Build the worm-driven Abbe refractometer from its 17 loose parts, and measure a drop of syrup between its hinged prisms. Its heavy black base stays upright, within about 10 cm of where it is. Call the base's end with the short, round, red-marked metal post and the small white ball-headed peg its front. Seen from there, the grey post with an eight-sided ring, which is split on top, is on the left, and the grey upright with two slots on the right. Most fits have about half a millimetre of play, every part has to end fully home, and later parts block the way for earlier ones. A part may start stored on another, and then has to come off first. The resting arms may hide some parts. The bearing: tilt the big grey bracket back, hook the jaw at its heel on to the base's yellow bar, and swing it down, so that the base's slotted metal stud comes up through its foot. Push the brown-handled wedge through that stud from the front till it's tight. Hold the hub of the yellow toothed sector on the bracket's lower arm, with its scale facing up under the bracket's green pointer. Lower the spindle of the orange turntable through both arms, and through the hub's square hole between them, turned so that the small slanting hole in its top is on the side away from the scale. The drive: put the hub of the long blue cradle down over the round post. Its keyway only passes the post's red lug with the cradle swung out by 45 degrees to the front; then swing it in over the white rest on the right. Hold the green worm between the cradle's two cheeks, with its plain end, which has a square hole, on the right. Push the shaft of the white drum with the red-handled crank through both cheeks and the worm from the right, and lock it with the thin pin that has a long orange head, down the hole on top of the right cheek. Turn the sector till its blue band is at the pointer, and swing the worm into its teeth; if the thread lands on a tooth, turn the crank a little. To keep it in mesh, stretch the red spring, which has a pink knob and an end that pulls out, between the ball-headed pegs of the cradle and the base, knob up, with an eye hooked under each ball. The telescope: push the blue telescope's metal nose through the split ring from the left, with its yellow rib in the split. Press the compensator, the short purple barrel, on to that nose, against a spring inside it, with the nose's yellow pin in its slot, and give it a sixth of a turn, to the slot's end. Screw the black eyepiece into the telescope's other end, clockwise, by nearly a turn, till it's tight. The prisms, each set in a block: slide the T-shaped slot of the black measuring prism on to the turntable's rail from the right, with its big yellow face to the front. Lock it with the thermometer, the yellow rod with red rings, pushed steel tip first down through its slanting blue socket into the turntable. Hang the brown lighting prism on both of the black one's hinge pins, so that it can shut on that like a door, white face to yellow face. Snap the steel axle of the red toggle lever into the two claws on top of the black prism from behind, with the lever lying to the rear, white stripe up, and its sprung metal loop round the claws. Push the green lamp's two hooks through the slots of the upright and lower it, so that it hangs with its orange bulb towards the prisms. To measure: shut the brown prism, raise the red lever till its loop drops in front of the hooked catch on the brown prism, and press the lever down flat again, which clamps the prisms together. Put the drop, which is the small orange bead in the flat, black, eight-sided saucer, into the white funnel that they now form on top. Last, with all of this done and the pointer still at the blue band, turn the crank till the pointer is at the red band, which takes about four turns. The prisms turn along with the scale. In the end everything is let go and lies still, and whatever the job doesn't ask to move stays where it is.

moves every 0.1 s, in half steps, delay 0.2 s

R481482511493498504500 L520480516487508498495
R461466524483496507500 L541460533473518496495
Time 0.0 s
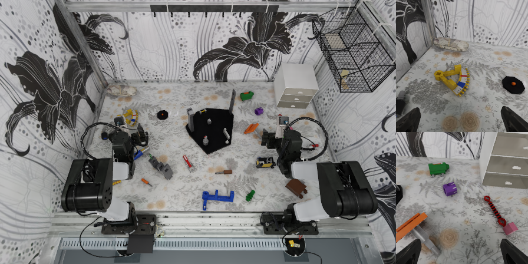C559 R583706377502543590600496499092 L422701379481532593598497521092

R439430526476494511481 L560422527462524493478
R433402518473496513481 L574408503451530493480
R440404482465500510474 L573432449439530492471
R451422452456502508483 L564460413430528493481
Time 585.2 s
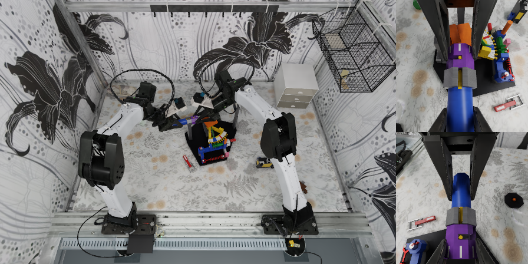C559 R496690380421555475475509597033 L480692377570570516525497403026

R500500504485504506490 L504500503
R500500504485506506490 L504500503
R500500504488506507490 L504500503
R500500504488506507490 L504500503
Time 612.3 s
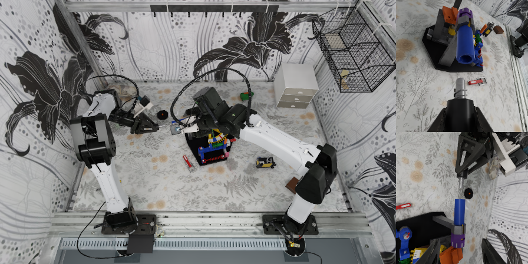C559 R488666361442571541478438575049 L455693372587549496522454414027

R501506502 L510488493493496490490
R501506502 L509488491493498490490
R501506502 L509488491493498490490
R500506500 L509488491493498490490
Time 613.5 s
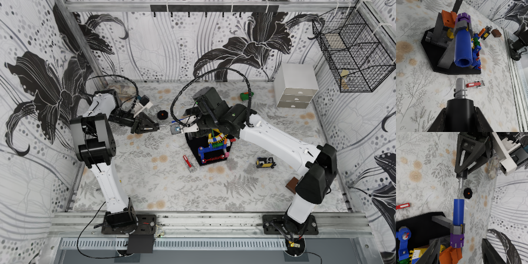C559 R488666361442570541478438575049 L456692371588547496521453414027

R500506500 L506494494494498494490
R500506500 L505494493494498494490
R501506502 L505494493494498494490
R501506502 L505494493494498494490
R500506500 L505494493494498494490
R500506500 L505494493494498494490
R500506500 L505496493495500496490
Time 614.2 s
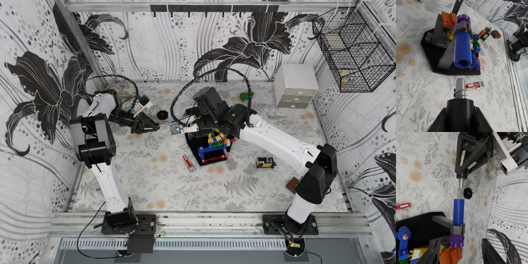C559 R488666361442570541478438575049 L456691371589546496521452415027

R501506502 L504498495
R500506500
R500506500
R501506502
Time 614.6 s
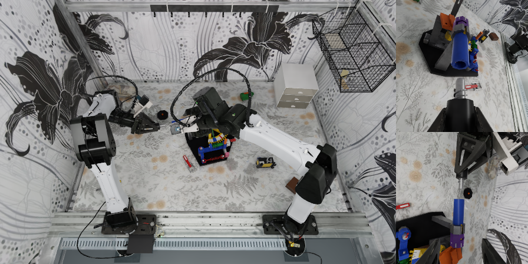C559 R488666361442570541478438575049 L456691371589545496521450416027

R500506500
R500506500 L505502502
R500506500 L510504501504500498490
R500504500 L514504504
R500504500 L515506506506498499490
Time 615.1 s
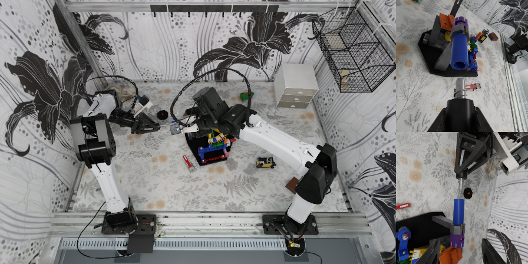C559 R488666361442570542478438575049 L457691370590544495520450416027

R500504500 L515504510509498500490
L513502511509496500490
L508496511510496501490
L503490510510496501490
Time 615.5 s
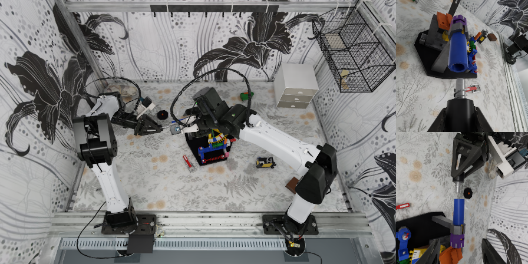C559 R488666361443570542478438575049 L460693370590543495519449416027

L500486509510498501490
L499482507510498501490
L499482507510498501490
L499482507510498501490
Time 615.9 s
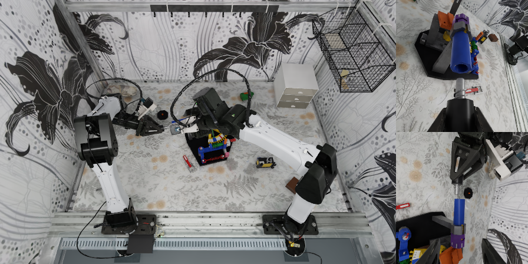C559 R488667361443571542478438575049 L460694370590543495519449416027

L499482507510498501490
L499484507510498501490
L498484505510498501490
L498484505508498502490
L499488503505498502490
L499488503
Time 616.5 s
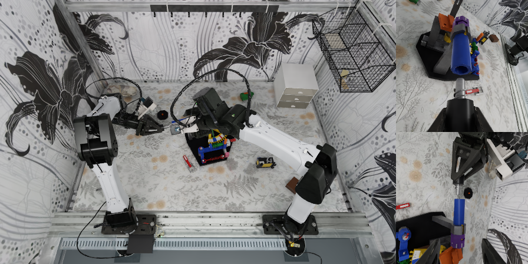C559 R488667361443571542478438575049 L460693371590543496520451415027

L499488503505500502490
L499488503505500502490
L499488503505500502490
L499488503505500502490
L499488503505500502490
L499488503505500502490
L499488503505500502490
L499490503
L499494503
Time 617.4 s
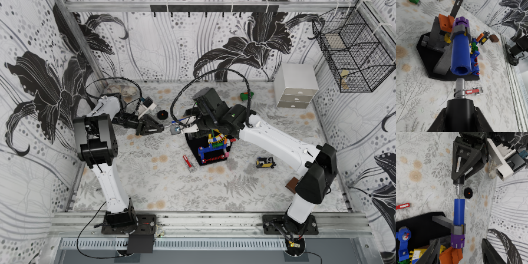C559 R488667361443571542478438575049 L460693371590543497520451415027

L499498503
hold
hold
hold
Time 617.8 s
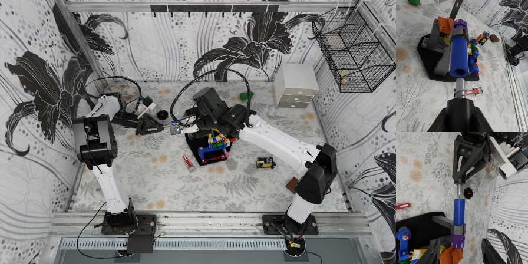C559 R488667361443571542478438575049 L460692371590543498520453414027

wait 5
L503502501503500501490
L508502502505500502490
L508502502
L506502499
L502506495
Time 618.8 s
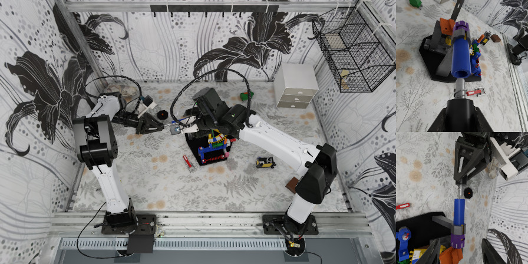C559 R488667361443571542478438575049 L461691372590544499520456413027

L501508493
L501506493
L501506493
L500506491
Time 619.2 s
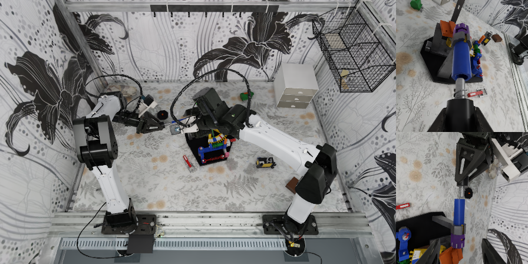C559 R488667361443571542478438575049 L461691372590544499521456412027

L500506491
L500506491
L501506493
L501506493
L501506493
L501506493
L501506493
L501504493
L501504493
L500504496
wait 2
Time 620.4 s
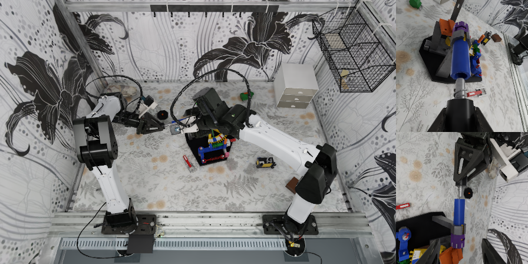C559 R488667361443571542478438575049 L461692372590544499520456413027

hold
hold
hold
hold
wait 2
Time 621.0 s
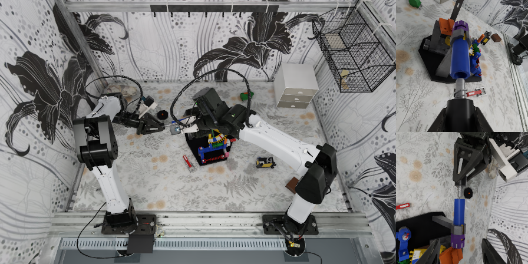C559 R488667361443571542478438575049 L461692372590544498520455413027

hold
L505498502502498499490
L510500501504498498490
L508498502
L507496505
L506496506
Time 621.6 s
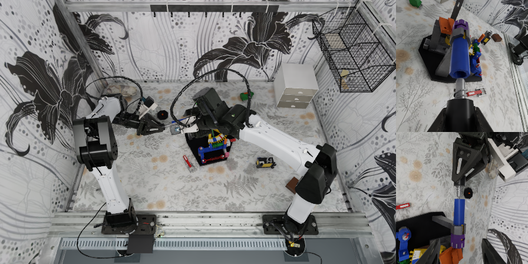C559 R488667361443571542478438575049 L462692371590544499521456413027

L505496504
L506496503
L506496503
L505496502
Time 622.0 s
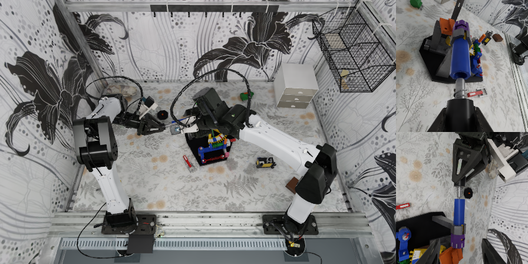C559 R488667361443571542478438575049 L462692372590544500521456413027

L505496502
L505496502
L505496502
L505496502
L505496502
L505496502
L505496502
L505498502
L503498501
hold
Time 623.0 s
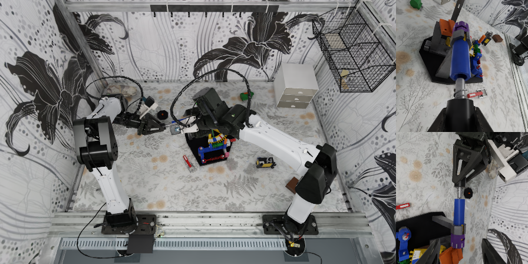C559 R488667361443571542478438575049 L462692372590544500521456413027

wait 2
L501500502
L504500503
L505500502
L506500503
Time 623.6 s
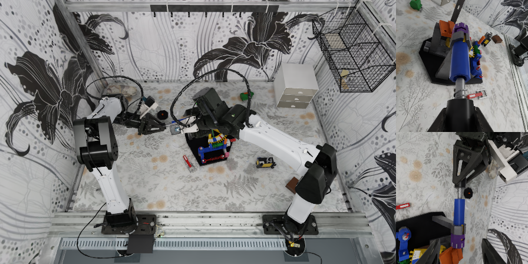C559 R488667361443571542478438575049 L463692372590543500521456413027

L506500503
L506500503503500501490
L504500503
hold
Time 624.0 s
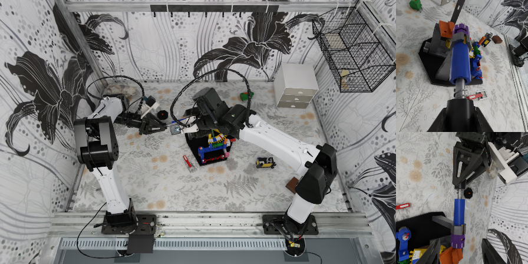C559 R488667361443571542478438575049 L464692372590543500521456413027

hold
hold
hold
hold
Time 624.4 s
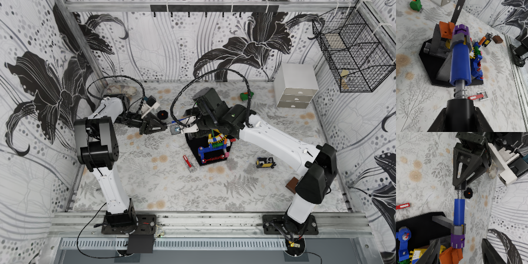C559 R488667361443571542478438575049 L464692372590543500521457412027

L505500502
L510500501
L515500503
L515498503
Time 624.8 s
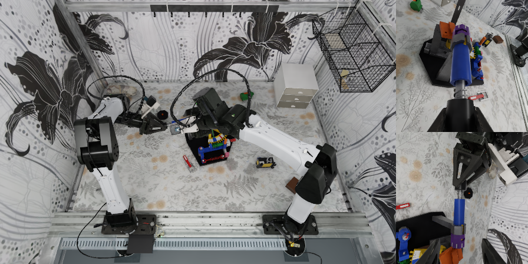C559 R488667361443571542478438575049 L464692372590544500521457412027

L515498506502500499490
L515500506
L512500505
L510500506
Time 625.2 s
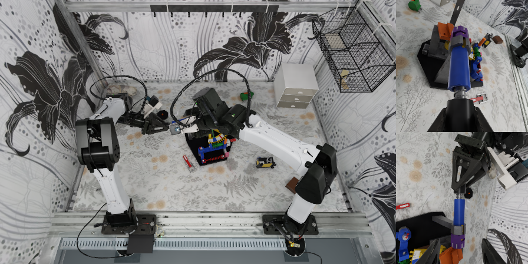C559 R488667361443571542478438575049 L466692372590544500521456413027

L511500508
L511500508
L511500508505502497490
L511500508505502497490
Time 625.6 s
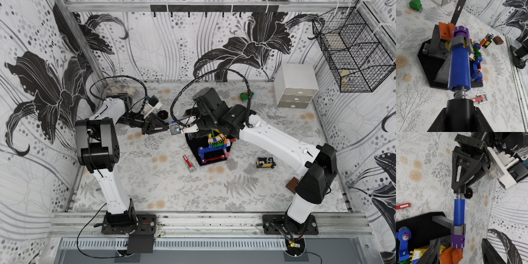C559 R488667361443571542478438575049 L466692372590544501522456413027

L511500508505502497490
L511500508505502497490
L511500508505502497490
L511500508505502497490
L510500506505502497490
L510500506505502497490
L511500508505502497490
L510500506505502497490
L510498506505502497490
L515498506505502497490
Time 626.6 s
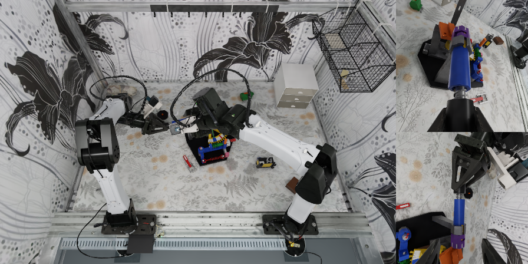C559 R488667361443571542478438575049 L466692372590544501522456413027

L517498507505504497490
L517498507506504499490
L517498507506504499490
L517498507508504498490
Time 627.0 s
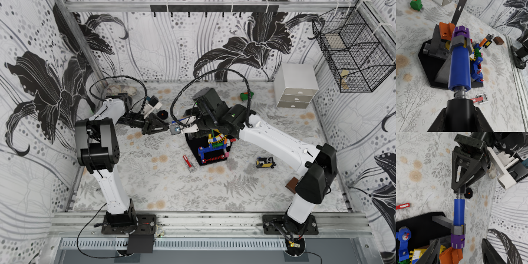C559 R488667361443571542478438575049 L466692372590544501523456413027

L517500507508504498490
L517498507508504498490
L517498507505504497490
L517500507505504497490
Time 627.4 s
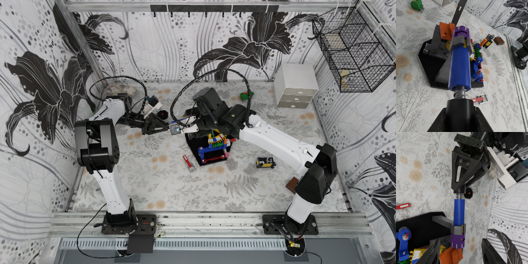C559 R488667361443571542478438575049 L466692372590544502523456413027

L517500507505504497490
L517498507507506496490
L517498507505506497490
L517498507505504497490
L517498507505504497490
L517498507505504497490
L517500507508506498490
L517500507508506498490
L517498507507506496490
L517498507505504497490
L513498507508504498490
L507500505508504498490
L507500505508504498490
L507500505508504498490
L508500507508504498490
L508500507508504498490
L507500505508504498490
L507500505508504498490
L507500505508504498490
L507500505506504499490
L508500507506504499490
L507500505506504499490
L507500505506504499490
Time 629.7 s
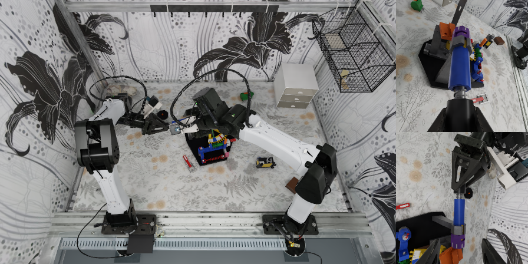C559 R488667361443571542478438575049 L466692372590544502523457413027

L507500505505504497490
L507500505505504497490
L511500503
L513502502
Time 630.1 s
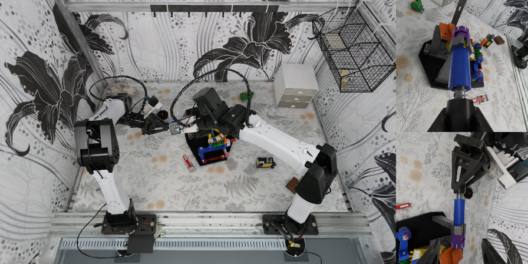C559 R488667361443571542478438575049 L466692372590544502523458412027

L509502504
L507502508
L507498508
L508496507
L508498507
L510498506
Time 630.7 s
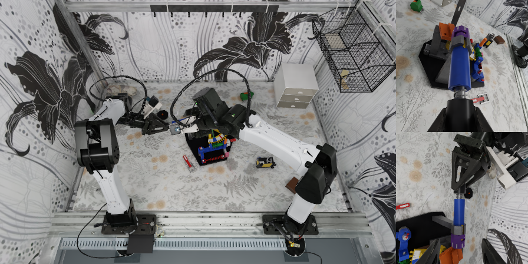C559 R488667361443571542478438575049 L466692372590544502522458412027

L510498506
L510498506
L510498506
L510498506
L509498504
L507498505
L507498505
L509498504
L509498504
L509498504
L509500504
L507500505
L507498505
L507498505
L509498504
L509500504
L512500505504504498490
L512498505
L512498505
L512498505
L511500503
L512498505
L512500505
L511498503
L511500503
L512500505
L511500503
L511500503
L512500505
L511500503
L510500501
L507500501502502499490
L506504503
L507506508
L506502511
L505498513
L507496510
L509494504
L507500501
L504504500
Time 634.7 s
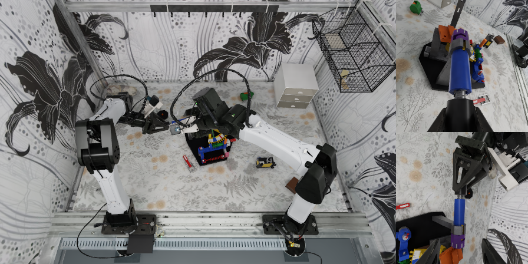C559 R488667361443571542478438575049 L467692373590544502521460411027

L504504500
L504504500
L504504498
L505504497
L505504497
L504502498
L505502497
L505502497
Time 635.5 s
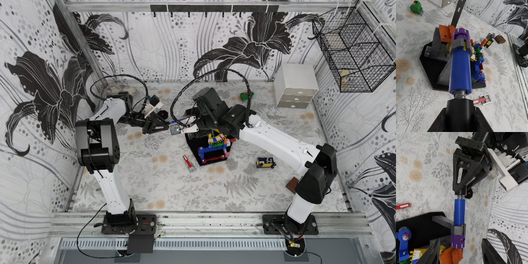C559 R488667361443571542478438575049 L467692373590544502522460411027

L505502497
L505502497
L505502497
L504502498
L505502497
L505502497
L505502497
L506502499
L504502500498502501490
L504502500
L506502499
L504502500
L504502500
L506504499
L504502500
L504502500
L504502500
L504502500
L504502500
L504502500
L504502500
L504502500
L504502500
L504502500
L505502502519502506490
L506504503537502509490
L505504504553500514490
L504500507561500517490
L503500510562500518490
L503500510562500518490
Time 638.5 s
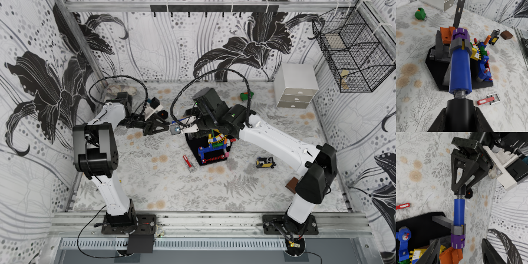C559 R488667361443571542478438575049 L467692373587547512523481405027

L503500510564500517490
L503500510564500517490
L501500511564500517490
L501498511563500516490
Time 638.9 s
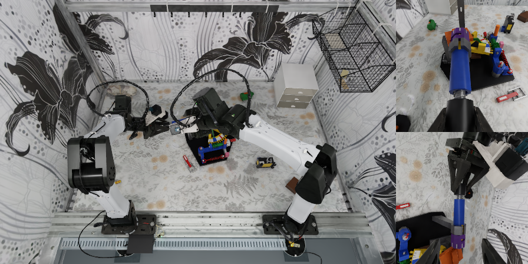C559 R488667361443571542478438575049 L467692374583549527523514404027

L501498511566500517490
L501498511566500517490
L501498511569500517490
L501496511569500517490
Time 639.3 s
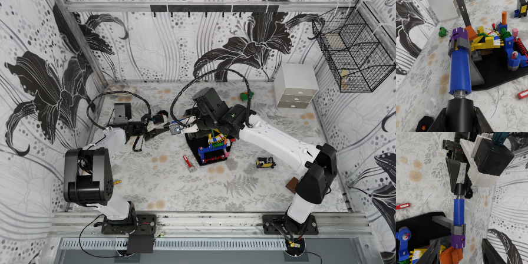C559 R488667361443571542478438575049 L467692374580544541522543412027

L501494511570500519490
L500494509570498519490
L500492509570498519490
L499492507570498519490
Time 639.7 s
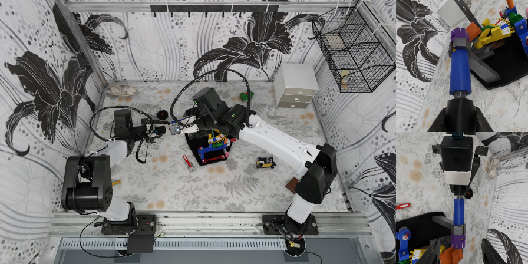C559 R488667361443571542478438575049 L467691375577535553517570430027

L499492507570498519490
L498494508570498519490
L498494508570496516490
L498492505570496516490
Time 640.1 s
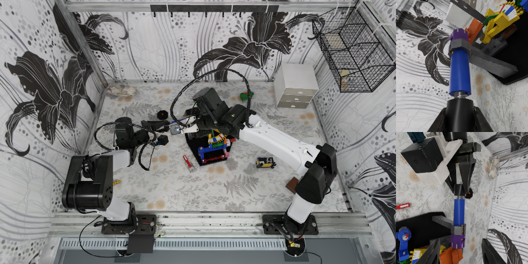C559 R488667361443571542478438575049 L467691375575522562510589456027

L497492504551494513490
L499492503533494510490
L497496504516494505490
L496498502508494502490
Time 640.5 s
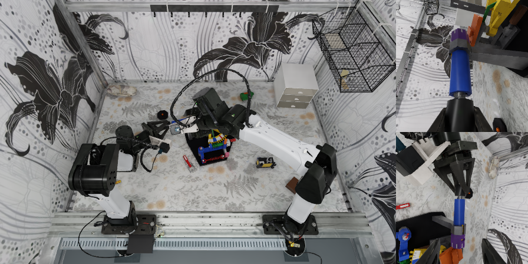C559 R488667361443571542478438575049 L467690376574510566504598481027

L498500501505494502490
L498500501505496502490
L498500501504494500490
L496500502502496499518
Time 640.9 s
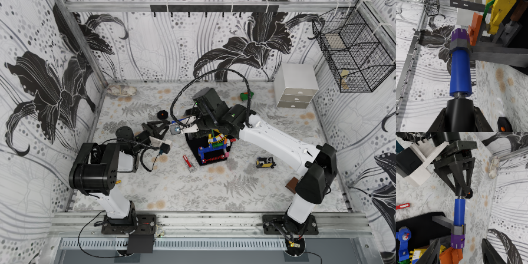C559 R488667361443571542478438575050 L467690376574509566503599484027

L496500502500498500518
L496500502500498500516
L479500511500492500500
L462498509500486500500
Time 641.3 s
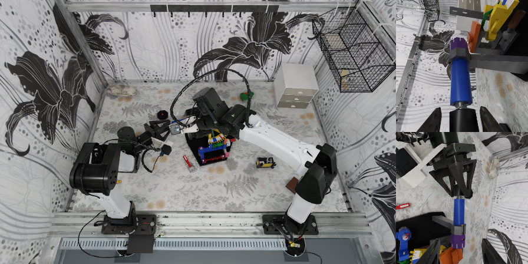C559 R488667361443571542478438575050 L470690374578509562502599484044

L453498505500484500500
L448498501500482500500
L447498499500482500500
L451502497498482501500
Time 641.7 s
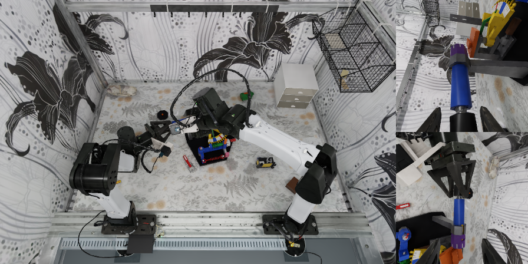C559 R488667361443571542478438575050 L469689373579508560502599484044

L453504498498484501500
L453506498498482501500
L453506498498482501500
L457506501498482501500
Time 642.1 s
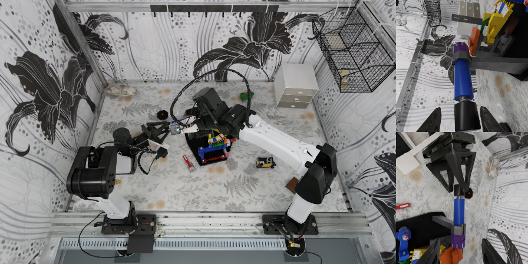C559 R488667361443571542478438575050 L467688371579508560502599485044

L462504505498482501500
L465504510498482501500
L465506510497482499500
L465508510497482499500
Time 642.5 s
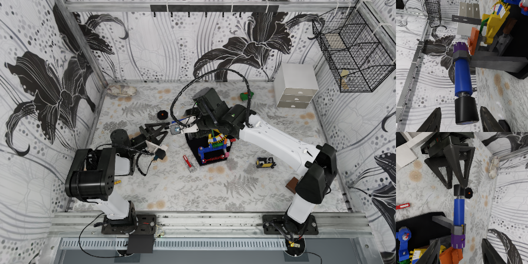C559 R488667361443571542478438575050 L466688369580508560502599485044

L466506512497480499500
L466506512497480499500
L466506512497480499500
L466506512497480499500
